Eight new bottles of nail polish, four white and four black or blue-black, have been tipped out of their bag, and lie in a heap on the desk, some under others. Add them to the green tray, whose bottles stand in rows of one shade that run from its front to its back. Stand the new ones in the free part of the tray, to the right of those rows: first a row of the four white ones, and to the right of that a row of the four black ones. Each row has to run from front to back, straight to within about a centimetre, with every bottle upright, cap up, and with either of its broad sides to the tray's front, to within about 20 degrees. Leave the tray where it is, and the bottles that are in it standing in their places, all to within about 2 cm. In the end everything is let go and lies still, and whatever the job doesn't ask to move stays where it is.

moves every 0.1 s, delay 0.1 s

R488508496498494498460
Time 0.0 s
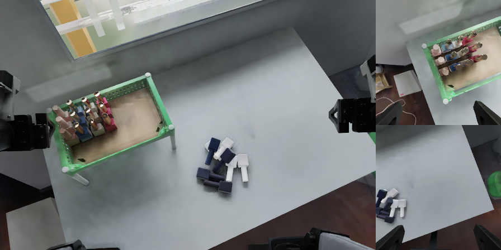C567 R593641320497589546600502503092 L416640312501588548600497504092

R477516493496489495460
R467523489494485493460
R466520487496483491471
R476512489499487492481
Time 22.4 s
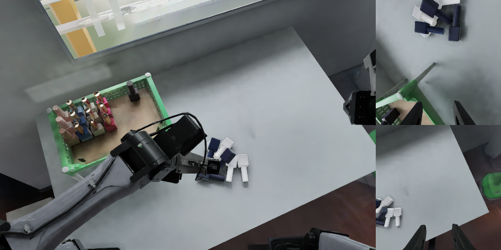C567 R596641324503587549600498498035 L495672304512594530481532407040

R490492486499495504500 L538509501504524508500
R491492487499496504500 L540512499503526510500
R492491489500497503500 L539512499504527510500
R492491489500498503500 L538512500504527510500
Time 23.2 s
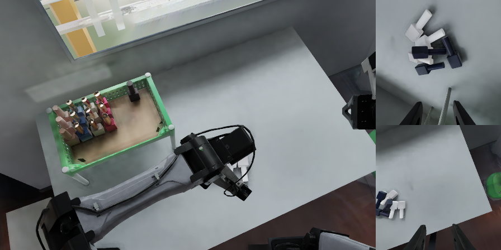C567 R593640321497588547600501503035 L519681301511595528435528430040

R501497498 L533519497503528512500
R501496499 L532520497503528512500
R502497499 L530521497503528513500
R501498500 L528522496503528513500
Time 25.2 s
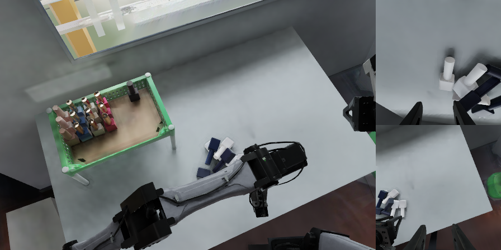C567 R593639320497588548600501503035 L548699300513595528402516491040

L491507496499502507500
L491507496499502507500
L492506496499501506500
L494504496499501504500
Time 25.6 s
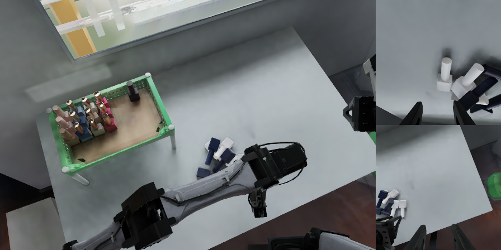C567 R593639320497588548600501503035 L547699300510596528401513492040

L497502498
hold
hold
hold
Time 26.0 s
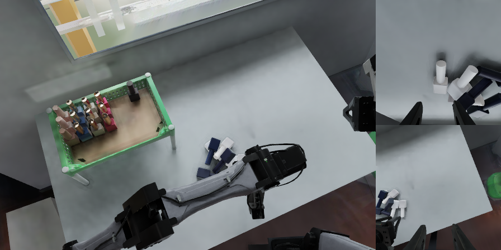C567 R593639320497588548600501503035 L545700299507596527401510493040

hold
L501512501
L502522501500501500500
L502529502
L503530503
L504527505
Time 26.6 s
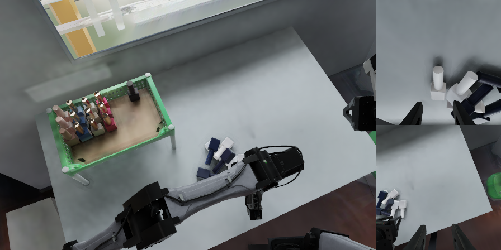C567 R593639320497588548600501503035 L545705299506596526401508493040

L505522506
L504519506
L504517506
L502514505
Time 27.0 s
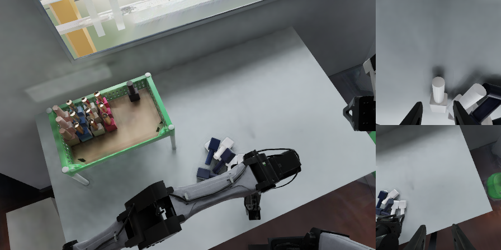C567 R593639320497588548600501503035 L545710299506596527400508494040

L502514504
L501514504
L501516504
L500516504
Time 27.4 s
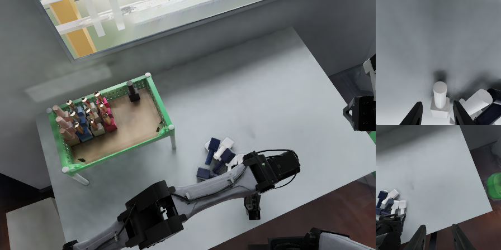C567 R593639320497588548600501503035 L546712300507596527401509495040

L500514504
L500510503
L500508503
L500508503
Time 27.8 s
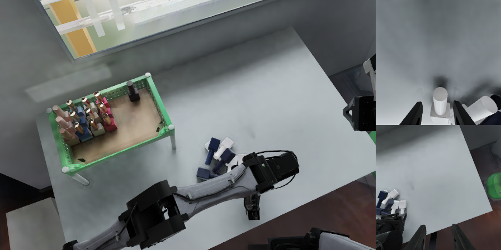C567 R593639320497588548600501503035 L546714300507596527401509495040

L499508503
L499506503
L500503503500499499467
L500501503500499499467
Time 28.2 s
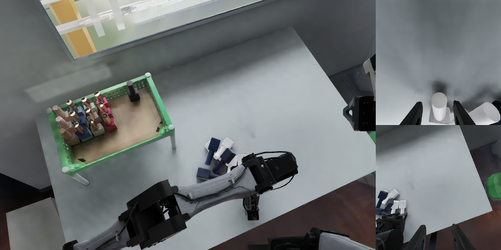C567 R593639320497588548600501503035 L546716300507596527401509495032

L499500502500499500483
L499500502500499500491
L499500501500499500491
L499500501500499500491
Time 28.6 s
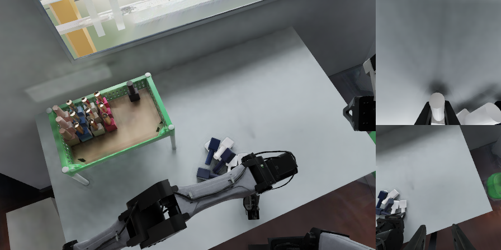C567 R593639320497588548600501503035 L546716300508596527401510495017

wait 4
L499481499
L499462499
L497441499501497498490
L496426500502495494490
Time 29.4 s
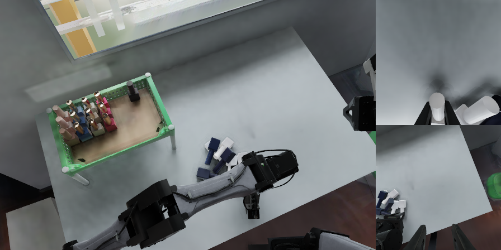C567 R593639320497588548600501503035 L547712301508596527401510494017

L488428502504489490490
L484425504506484485490
L482425508507480481490
L484431512508478478490
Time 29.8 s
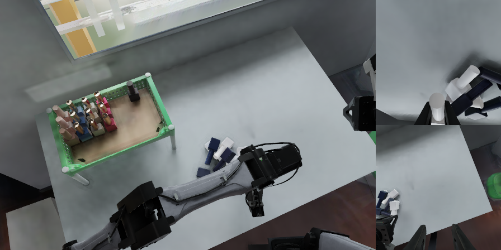C567 R593639320497588548600501503035 L544699301510595529402515485017

L493450511507484482490
L500465509506490487490
L506473506505494490490
L506476503505497492490
